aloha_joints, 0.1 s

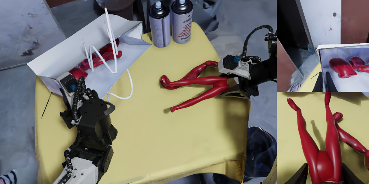R joints -23 120 83 -68 -52 -105, 365 -241 77, 16 78 -60, 97 -23 -4, 56. L joints -26 81 37 33 -57 0, 387 200 222, 85 52 -10, 50 -85 -16, 6. Camera 9 -10 861, 45 3 -89, -19 -97 -12
[-0.450, 1.420, 0.649, 0.582, -0.992, -0.005, 0.06, -0.397, 2.095, 1.455, -1.180, -0.904, -1.837, 0.59]

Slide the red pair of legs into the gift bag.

[-0.450, 1.420, 0.649, 0.582, -0.992, -0.005, 0.00, -0.350, 1.748, 1.210, -1.043, -0.856, -1.507, 0.52]
